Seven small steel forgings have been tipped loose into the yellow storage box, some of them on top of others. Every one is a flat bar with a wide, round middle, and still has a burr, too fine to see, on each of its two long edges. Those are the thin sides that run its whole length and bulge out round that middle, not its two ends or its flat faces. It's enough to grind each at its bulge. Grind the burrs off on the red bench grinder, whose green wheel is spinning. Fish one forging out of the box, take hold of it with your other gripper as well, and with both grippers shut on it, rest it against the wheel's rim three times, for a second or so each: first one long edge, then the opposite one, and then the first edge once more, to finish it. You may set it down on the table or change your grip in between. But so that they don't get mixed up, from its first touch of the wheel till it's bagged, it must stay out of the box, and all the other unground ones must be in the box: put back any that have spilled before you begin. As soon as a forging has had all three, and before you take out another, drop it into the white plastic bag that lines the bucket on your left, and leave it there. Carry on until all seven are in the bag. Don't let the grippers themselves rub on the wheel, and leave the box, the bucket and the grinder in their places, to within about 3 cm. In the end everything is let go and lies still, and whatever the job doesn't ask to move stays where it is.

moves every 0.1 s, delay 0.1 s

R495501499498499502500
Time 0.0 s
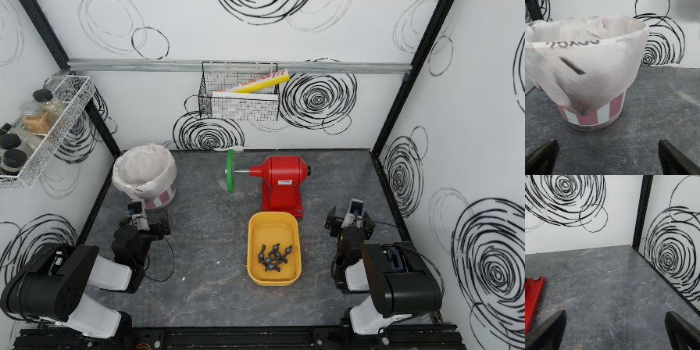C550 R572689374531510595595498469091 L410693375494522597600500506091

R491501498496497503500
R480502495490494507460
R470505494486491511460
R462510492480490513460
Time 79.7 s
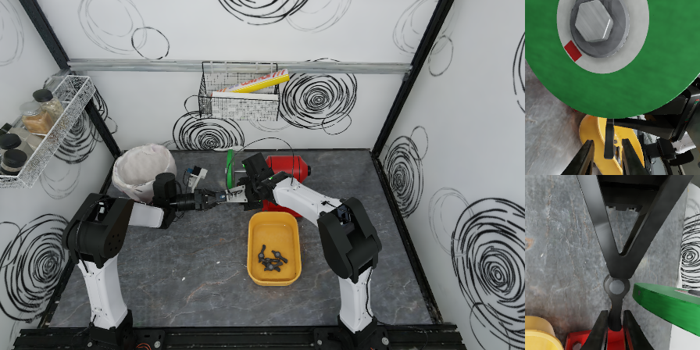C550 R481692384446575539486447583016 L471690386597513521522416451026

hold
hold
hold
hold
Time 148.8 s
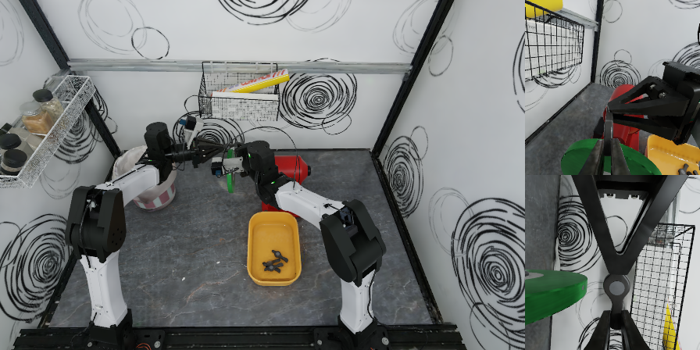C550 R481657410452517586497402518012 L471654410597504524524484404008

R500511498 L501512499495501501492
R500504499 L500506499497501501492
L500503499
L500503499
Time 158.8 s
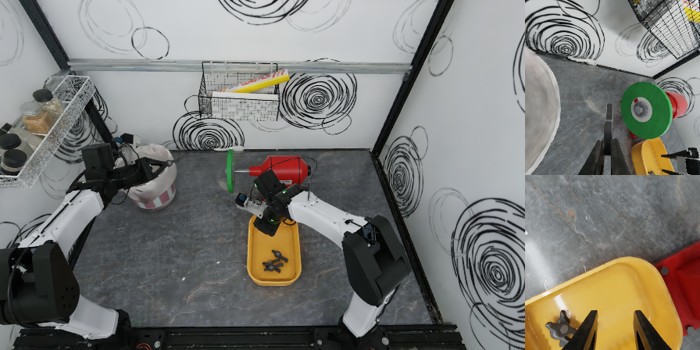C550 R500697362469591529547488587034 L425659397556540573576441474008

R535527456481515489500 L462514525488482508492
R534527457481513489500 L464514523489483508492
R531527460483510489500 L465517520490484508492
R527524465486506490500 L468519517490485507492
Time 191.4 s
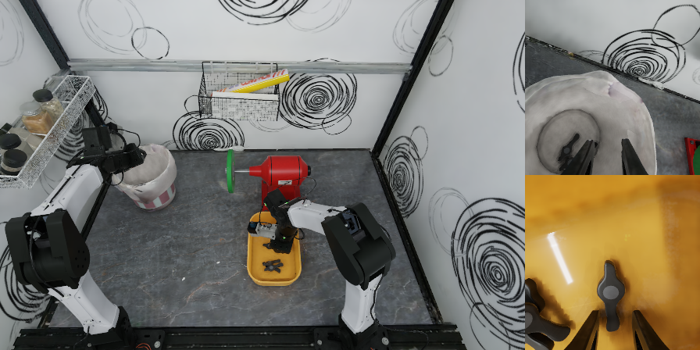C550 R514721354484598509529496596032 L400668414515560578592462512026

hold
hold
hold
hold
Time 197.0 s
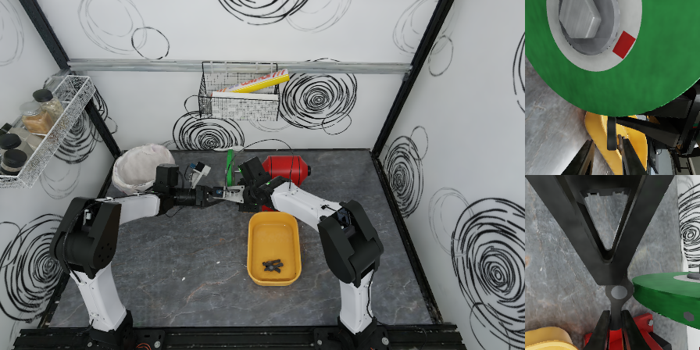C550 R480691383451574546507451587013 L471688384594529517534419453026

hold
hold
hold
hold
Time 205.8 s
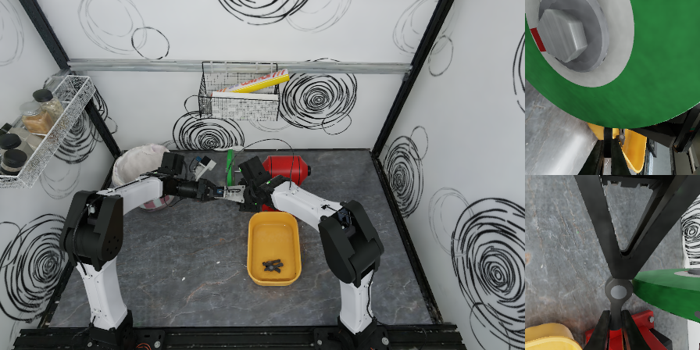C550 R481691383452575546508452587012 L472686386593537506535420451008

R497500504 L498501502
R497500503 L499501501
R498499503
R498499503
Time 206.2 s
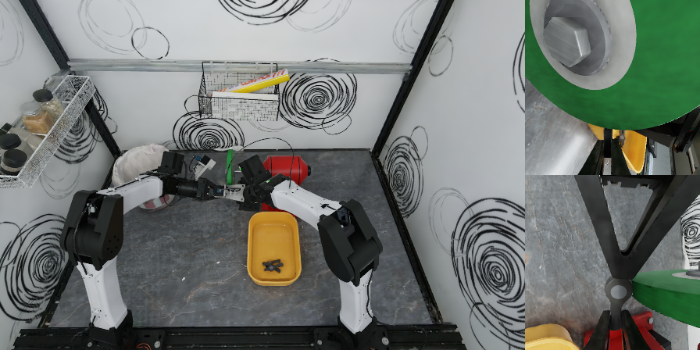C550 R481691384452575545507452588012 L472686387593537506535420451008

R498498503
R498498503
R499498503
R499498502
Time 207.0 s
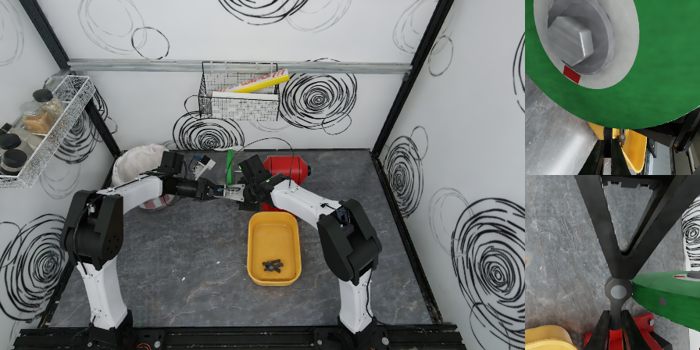C550 R481691384451575544507453588012 L472686387593537506535420452008

R499498502
R499498502
R499498502
R499498502
R499498502
R500498502
R499498502
R500498502
R500498502
R499498502
R499499499502498499490 L500501497501497499492
R500500496502496497490 L500503494502495497492
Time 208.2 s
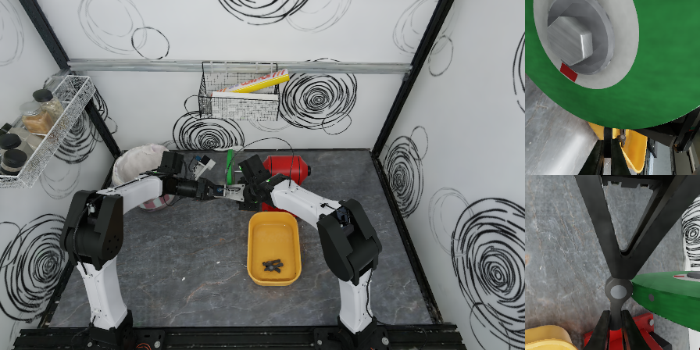C550 R481691384451575544507453588012 L472687387593537507535420451008

R500493487507494495490 L500496484506493495492
R502486478510493494490 L500489474509492494492
R504467476516495496490 L503470473515495495492
R508448481522499497490 L506451479521498497492
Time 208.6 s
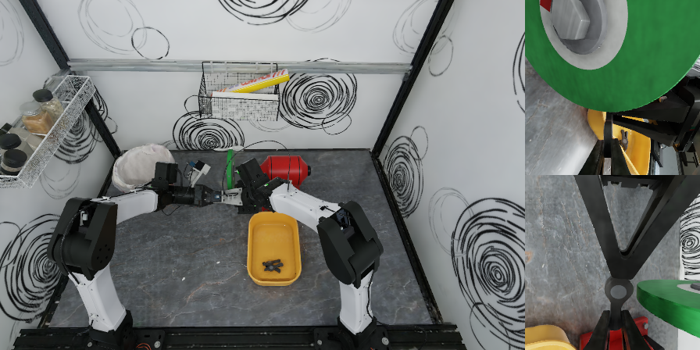C550 R479691381451574546498446584012 L470686383593532517536423448008

R508436496525501499490 L507438494525500498492
R507436506525501499490 L504439503525500499492
R505444519524501500490 L501447516523500500492
R503447527524501500490 L502449526523501501492
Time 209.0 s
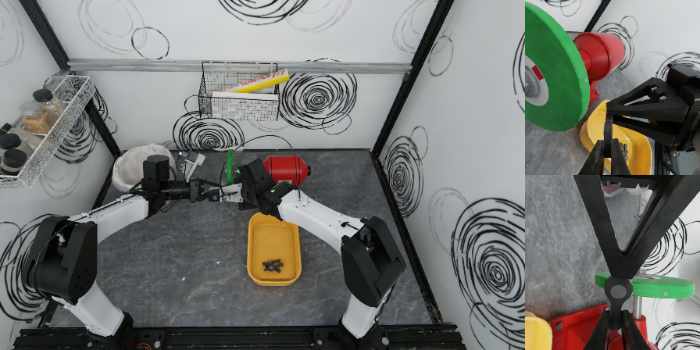C550 R480672382451558565496424565012 L471667382594524526535440428008

R502455533523501500490 L501457533522501501492
R502466535520501500490 L501468535519501501492
R500481532514501499490 L501483533514501500492
R498495533512500499490 L500497533512501500492
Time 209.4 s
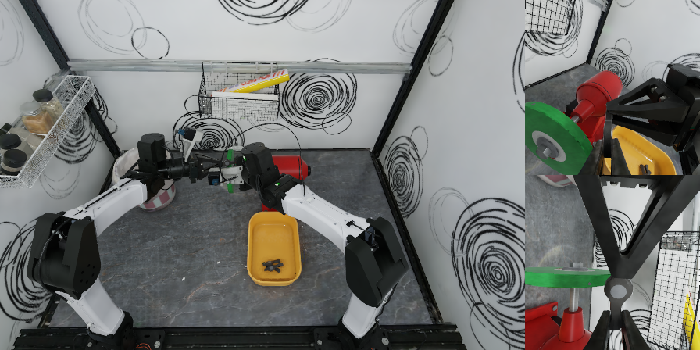C550 R481656394451537579497409541012 L472651393594516531535462414008

R497502532511499499490 L500504532511501500492
R498505529510499500490 L500507530510501501492
R498505523508499500490 L501507524508500501492
R497508516506499500490 L501509517506501500492
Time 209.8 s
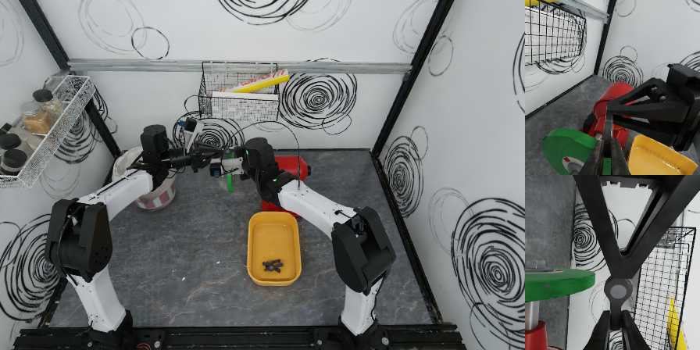C550 R481655405452526584497404528012 L471650403594512533535475410008

R497511510504499499490 L501512511504501500492
R498515507502499499490 L500515510
R499517505 L501517508500501500492
R500518504499499500490 L502517506
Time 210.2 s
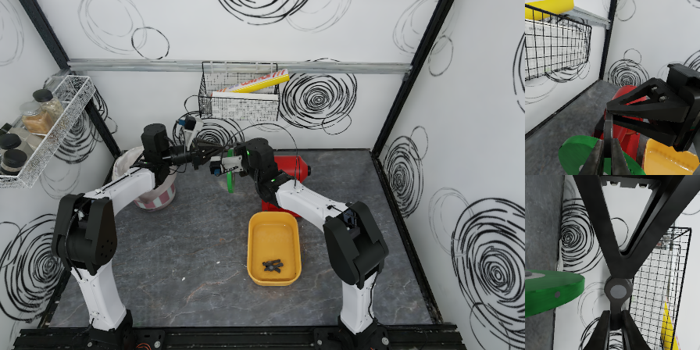C550 R480655409451519585497402520012 L471651407593508535536483408008

R500521501 L502520504497501501492
R501523499496500500490 L502522502496501501492
R501522498495500500490 L502520501495501501492
R501521497495500499490 L502520500494501500492
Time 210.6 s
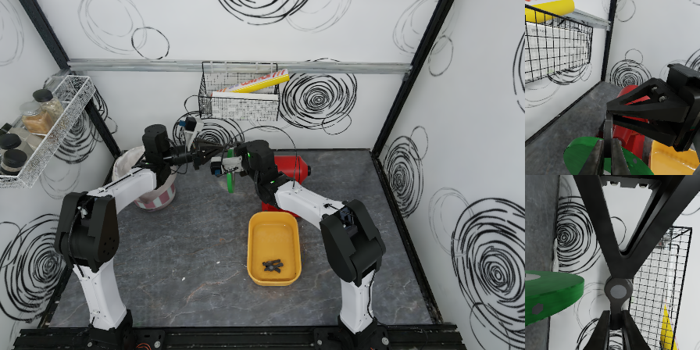C550 R480656411451516586497401516012 L471652408593507535536486408008

R500522496494499499490 L501521499493501500492
R500523496493499499490 L501522499493501500492
R500524496492499499490 L502523499492501500492
R501524496492500499490 L502522499492501500492
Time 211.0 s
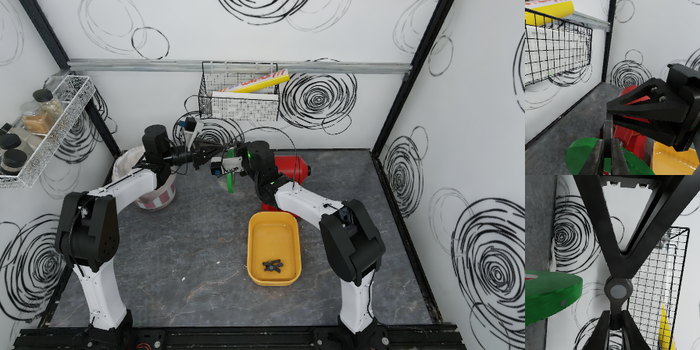C550 R480655411451514586497401514012 L471652408593506535536488407008

R501524496492500500490 L502522499492501501492
R501524496492500500490 L502522499492501501492
R500524496492500500490 L502522499491501501492
R500521497492500499490 L501520499492501501492
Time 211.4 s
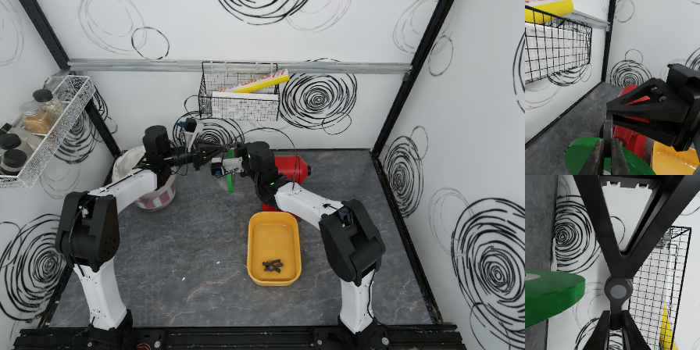C550 R480657410451515586497401515012 L471653408594507535535487407008

R500515497494500499490 L500514500494500500492
R499509497496499499490 L500509499495500500492
R499505498 L500505500
R499502498 L500502500
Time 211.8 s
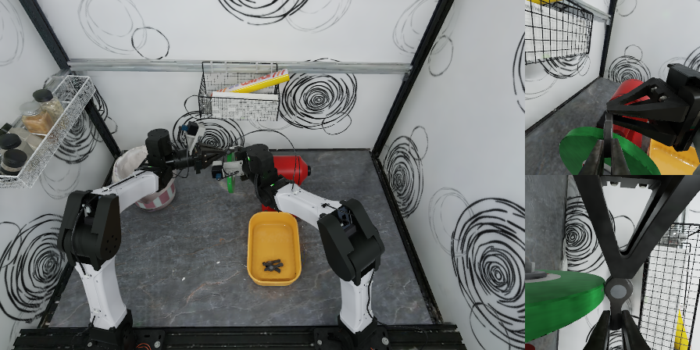C550 R480661410452519585497402520012 L471657408594509534535482408008

R499502498
R499502499
R499502499
R499502499
R499502499
R499502499
R499502499
R500502499
R499502499
R499502499
R500502499
R500502499
R499502499
R499502499
R500502499
hold
R500502499
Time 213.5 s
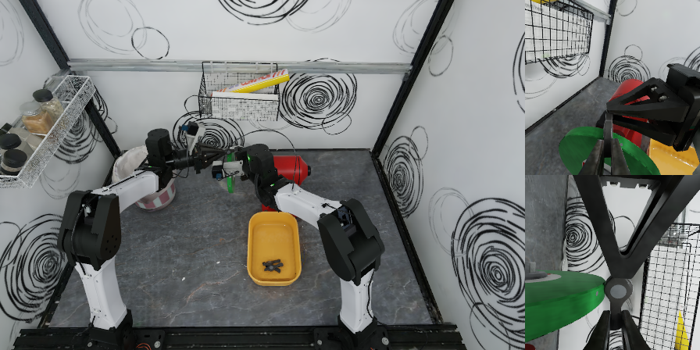C550 R480661410451519585497402520012 L471657408594509534535482408008

R499502499
R500497498 L500496500
R501493498499500500490 L500492499
R502486487494501500490 L501484488495500501492
R502480476490501500490 L501477477491500501492
R503483464486501500490 L501480464486500501492
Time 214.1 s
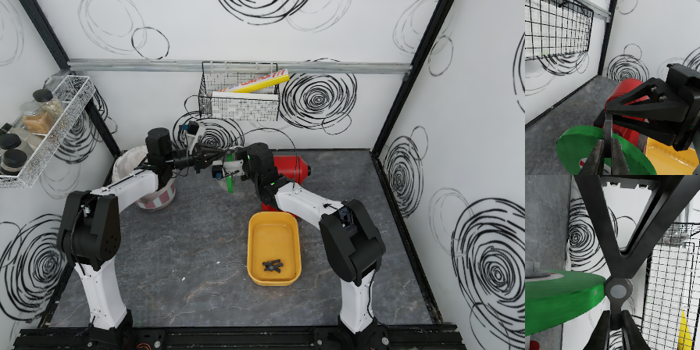C550 R481661408451524584498403526012 L471657407594511532534477409008

R502487457485501499490 L500485457485500500492
R501489460488501499490 L498487460488499500492
R502498462488501499490 L500497463488499499492
R503507465488501499490 L501506465488499499492
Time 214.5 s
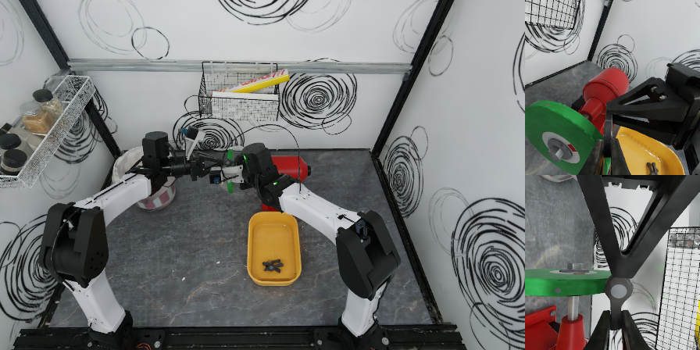C550 R481661395451540577498411545012 L471656395594519528534459415008

R503512467488501499490 L501510467488499499492
R503517471488501500490 L501515471488499499492
R502518476489502501490 L500516476489498499492
R502518479490502501490 L500517479490498499492
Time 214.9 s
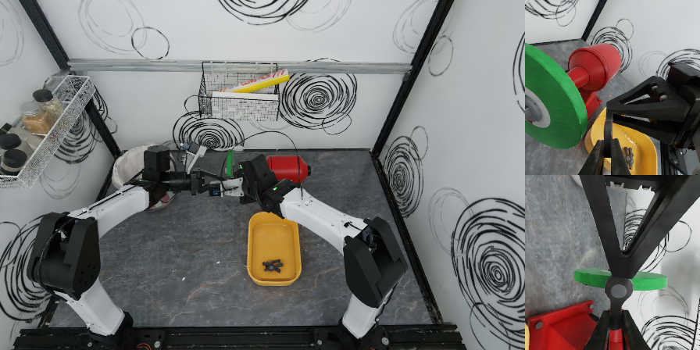C550 R481670384452556567496422562012 L472665384594525523534442426008

R501521486490502501490 L499520486490498499492
R501523492489502501490 L500523492490498499492
R500524498490502501490 L499523497491498499492
R499527507490502501490 L499527506491498499492
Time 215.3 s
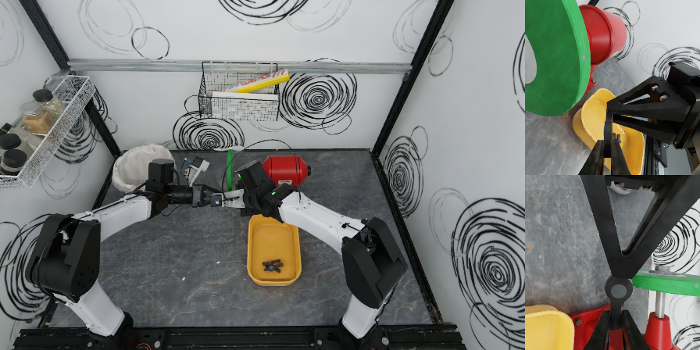C550 R482680376452568556496435576012 L472675377594529518533429438008

R497526514491502501490 L499526514492498499492
R496520519494501501490 L498521518494497499492
R496511521497501501490 L497511520498497499492
R496498520502501501490 L498499519503497499492
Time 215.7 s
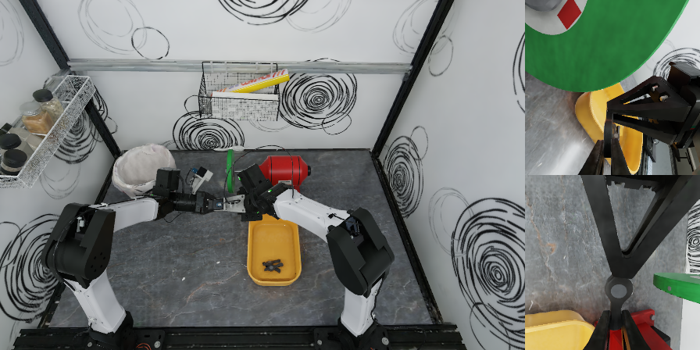C550 R482692375453577543496450586012 L473688377594531512533419452008

R496492523504502501490 L498493521505497499492
R496489525505502502490 L497490523506497500492
R495490527506502502490 L496490524506497500492
R495491526505501502490 L496491523506497500492
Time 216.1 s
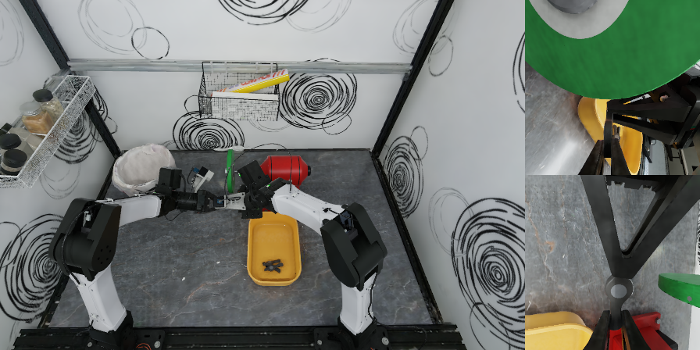C550 R482694377453579539496454588012 L473690380594531511533417455008

R494491523505501502490 L496492521506497500492
R494489523506501502490 L496490521507497500492
R495488522507502502490 L497488520508497500492
R495487521507502502490 L497488519509497500492
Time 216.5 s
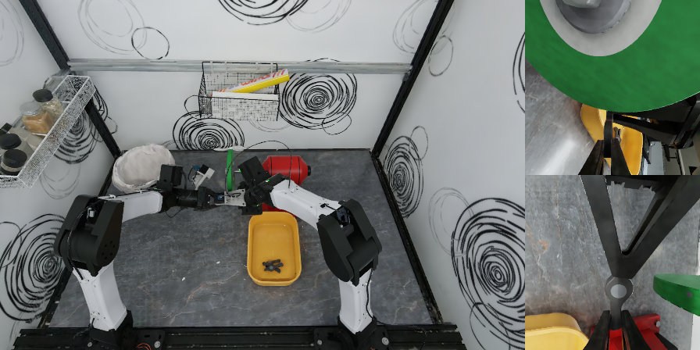C550 R482694380453580538496455589012 L473690382594532510533416457008

R495487520508502502490 L496488518509497500492
R495488519507501502490 L496489516509497500492
R495488518507501502490 L497489516509497500492
R495489518507502502490 L497489515509497500492
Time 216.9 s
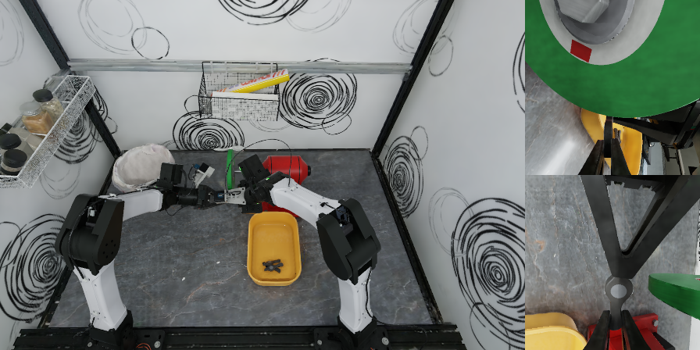C550 R482693381453580538496455589012 L473690383594532510533416457008

R495489518508502502490 L497489515509497500492
R495489517508502502490 L497490515509497500492
R495489517508502502490 L497490515509497500492
R496489516507502502490 L497490514509498500492
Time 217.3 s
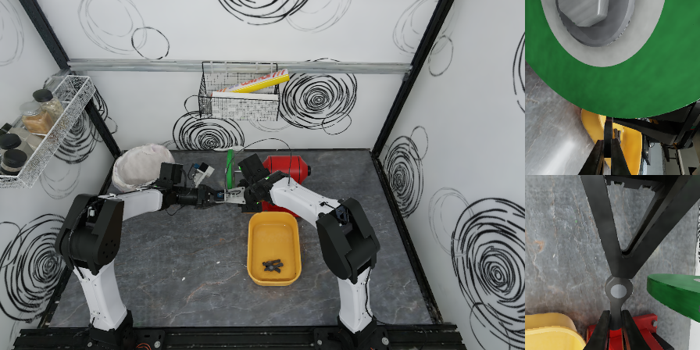C550 R482693382453580538495455589012 L473689384594531511533416457008

R496491514506502502490 L498492512508498500492
R497494510505502502490 L499494509506498500492
R498497506502502502490 L500497505504499500492
R499498503501502502490 L500498503
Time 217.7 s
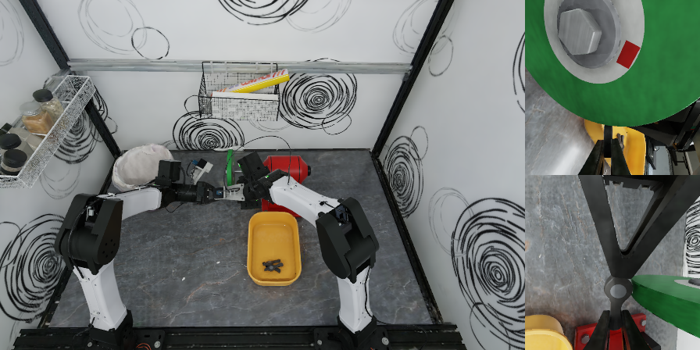C550 R481691385453578542495450586012 L472687386594531514533418453008

R499499502
R499498502 L501498501
R499498501 L501498501
R499498501 L501498500
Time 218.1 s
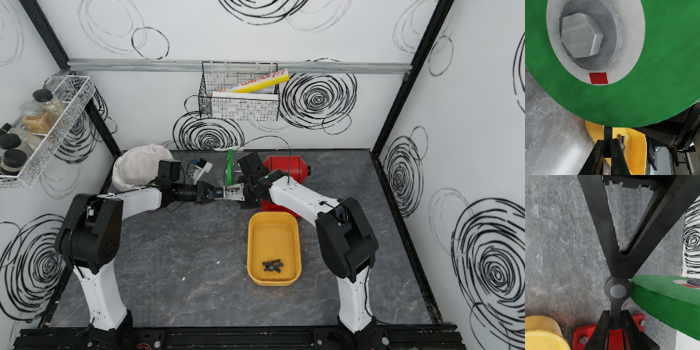C550 R481691385453578542495450586012 L472688387594530514533419452008

R499498501 L501497500
R499498501 L501498500
R499498501 L501497500
R499498501 L501497500
R499498501 L501498500
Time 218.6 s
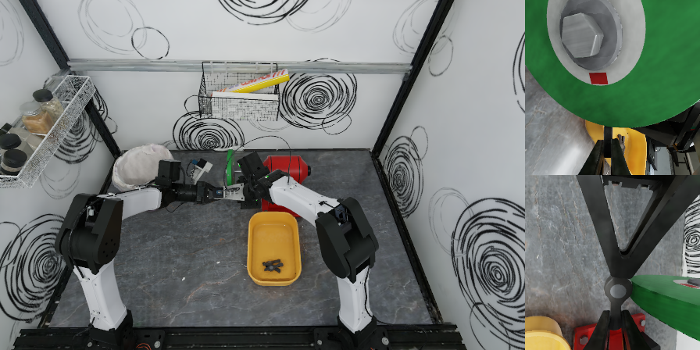C550 R481691385453578542496450587012 L472688387594531514533419453008

R499498501 L500498501
R499498501 L500498501
R499498501 L500498501
R499497501 L500498501
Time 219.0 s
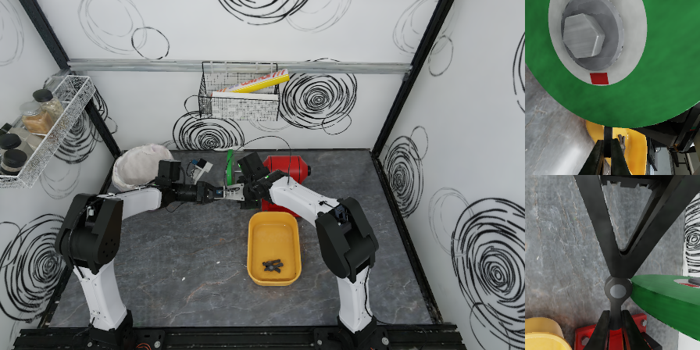C550 R481692385453577542497451587012 L472688387594531514534419453008

R500497501 L500498500
R500497501 L500497500
R500497501 L501498500
R500499497 L500499497
R500501493 L500501493
R500503488501499500521 L499503487501500501492
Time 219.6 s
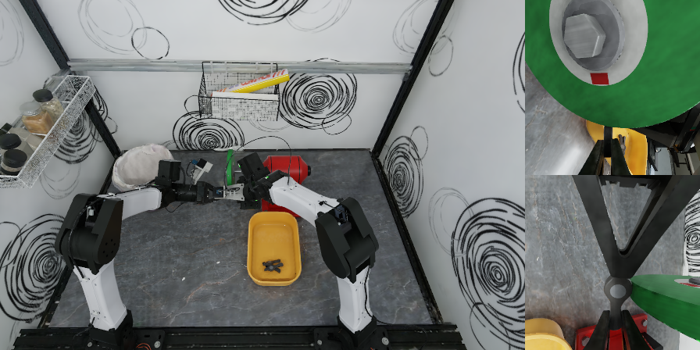C550 R481692385453577543498450587012 L472688387594531515534419452008

R501504482500500500521 L499504481
R503502481499499499517 L498502481
R507506478496497495500 L499499482497502500492
R515509475493494490500 L492494482496502499492
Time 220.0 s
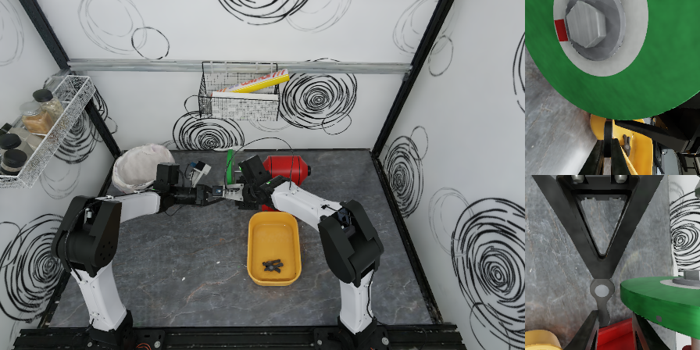C550 R479688386449570549505446584032 L471689386593532518536421450008

R523513469489492485500 L483489478496502499492
R530520462485489480500 L474482474497499501492
R533525458481487477500 L466477473497496502492
R532526458481486477500 L469479473496496503492
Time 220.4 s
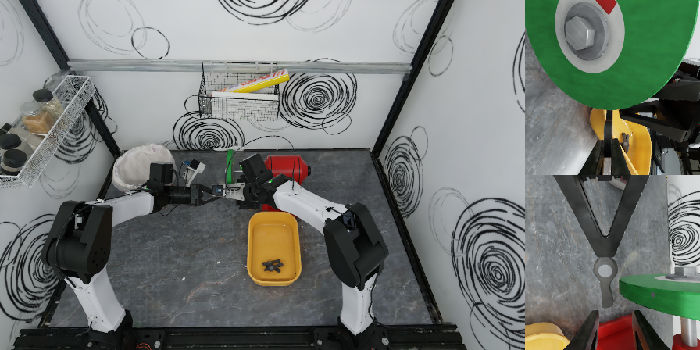C550 R481686383450573547503447585032 L466684384592532522539423449008

R534528457478485477500 L470482478495493506492
R535532454476484477500 L469486483494491508492
R535534452475484478500 L468487485494490509492
R536538450473483478500 L466485492495489510492
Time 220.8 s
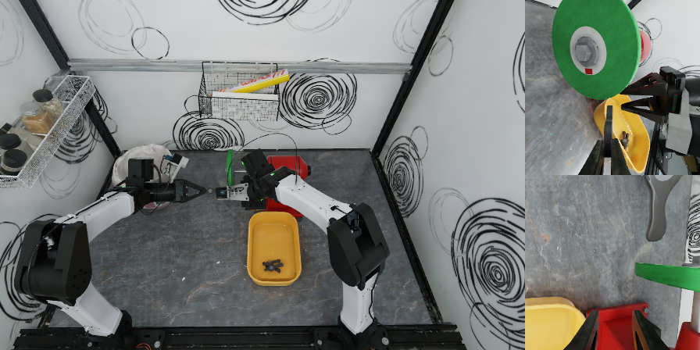C550 R486686379455581538493454589032 L455674382588536532548428450008

R537542447470483478500 L466481498496489511492
R536540447470483478500 L467481501496489512492
R537537446469483480500 L467484504496489512492
R537533444468483481500 L466488505495489512492
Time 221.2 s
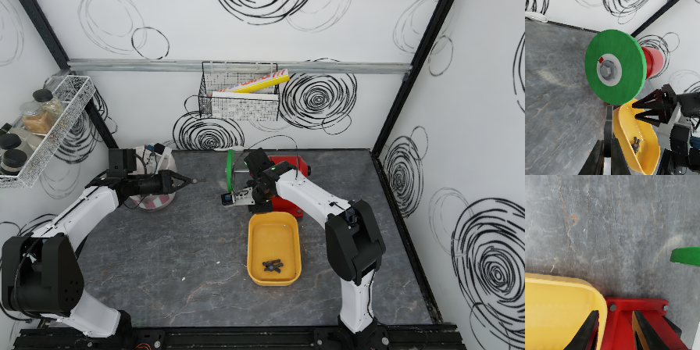C550 R492691374463590524482468593032 L444666386577544545563436455008

R538531444468483483500 L466490506495489512492
R538529443467483484500 L466494509494489512492
R538527441466483485500 L466499512493489513492
R537524441466483486500 L467505514492489512492
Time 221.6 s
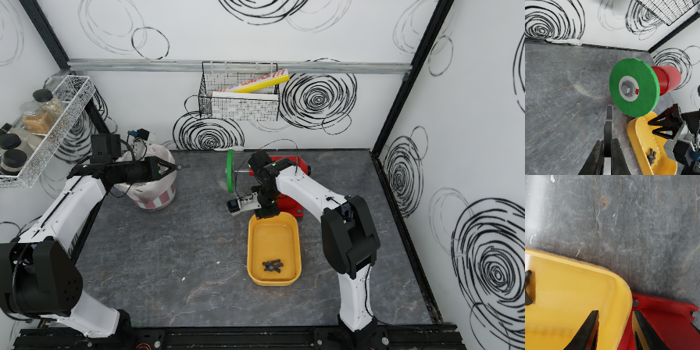C550 R498696369469595508474484595032 L433657393564550558576447462008

R537521439465483488500 L465513516491488512492
R537518438464483489500 L464516516490488512492
R536516438464484490500 L465516517491489512492
R534515439464485491500 L465519517492489513492
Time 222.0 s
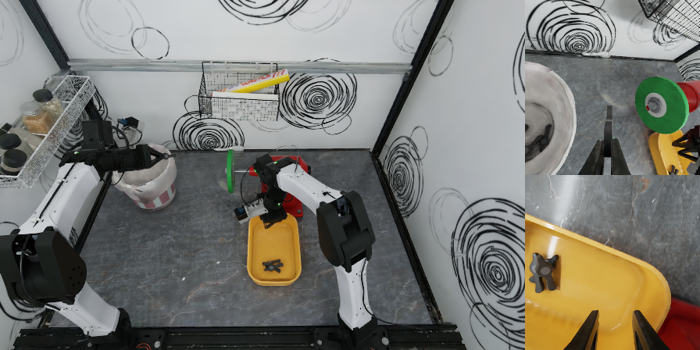C550 R504701363475596490466501594032 L422655402548558566587458474008

R532513439465486492500 L464523517492489513492
R531510440466486493500 L466525515491489513492
R526505445470488494500 L475522508492492509492
R523504447472490494500 L479522504492493507492
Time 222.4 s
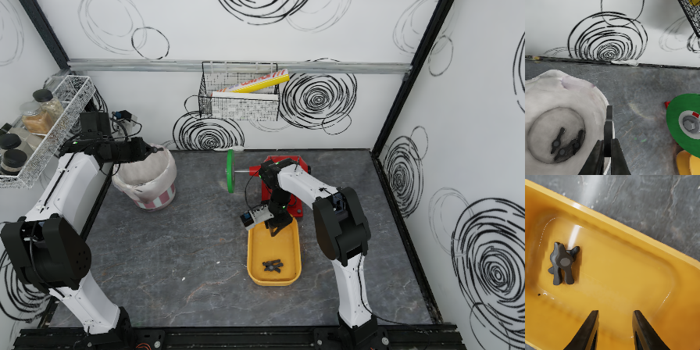C550 R509705359479595477461514591032 L412657410532564570594470485008

R520504449474491495500 L482522502492495506492
R520505449474491494500 L482522504493495506492
R520505450475492494500 L484523503493496505492
R519504452475492494500 L487521501493496504492
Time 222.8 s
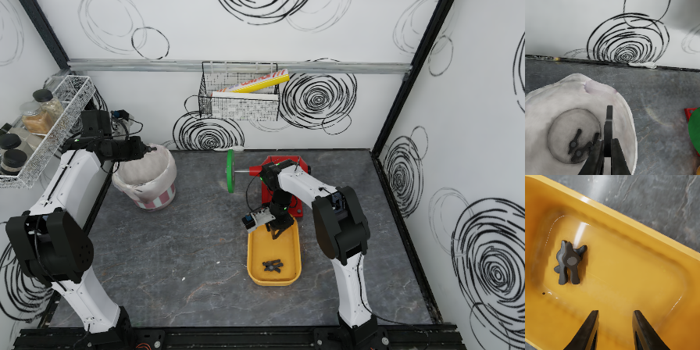C550 R510706357480594473459517590032 L406660413522567571597477492008

R519503452476492495500 L489517501494497503492
R519504452476492494500 L491514500495498503492
R519504452476492494500 L491513500496499502492
R519504453476493494500 L492514500496499502492
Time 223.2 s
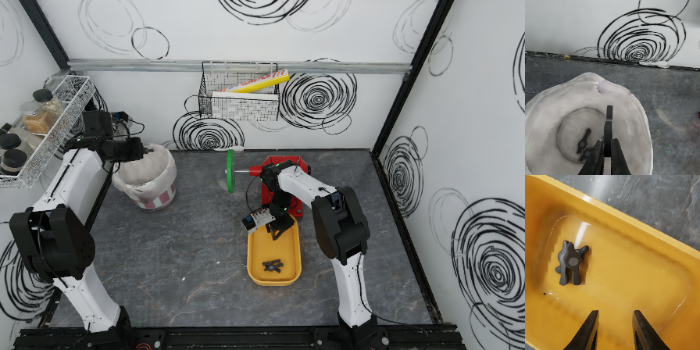C550 R510707356480594473458517589032 L403663415517569570598480496008

R519504453476493494500 L492515501496499502492
R519504453476493494500 L494515500496499501492
R519504453476493494500 L496512499496500501519
R519503456477493494500 L498510497496500500520
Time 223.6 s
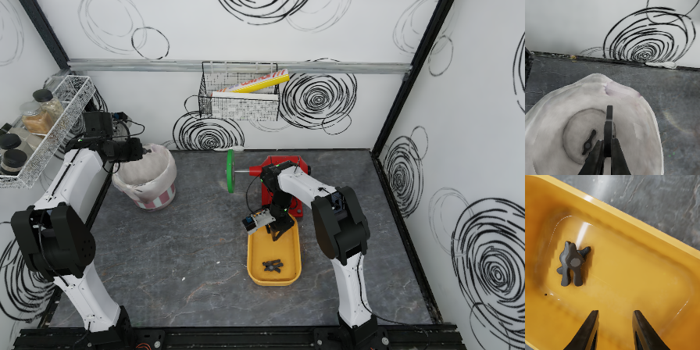C550 R510707355480593470457519588032 L401664416513570570599483498009

R517500463480495494500 L499510497496501499515
R515497472485496495500 L499512496495501499500
R513496477488498495500 L500512495495501499500
R500500500500500500500 L500500500500500500500
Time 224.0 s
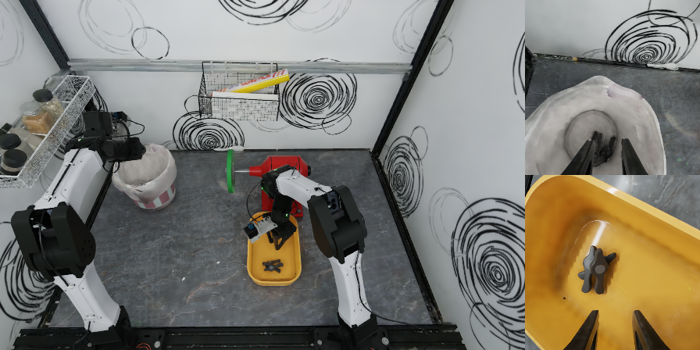C550 R512709348483590459453529584032 L400664416512569571599484499026

R500500500 L500500500
hold
R500498500
R501495499
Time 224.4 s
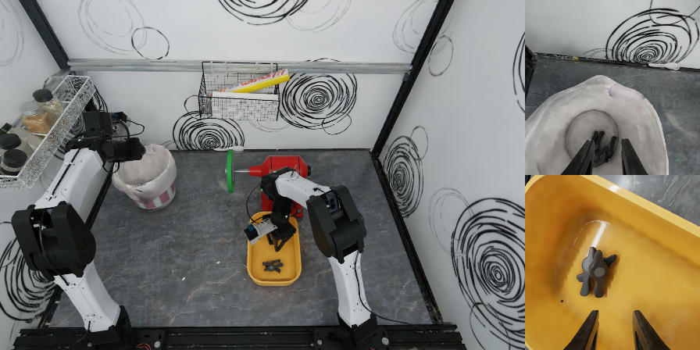C550 R511711348483590459453529583032 L400664416512570571599484499026

R502494498
R502493497
R502492497
R503491497
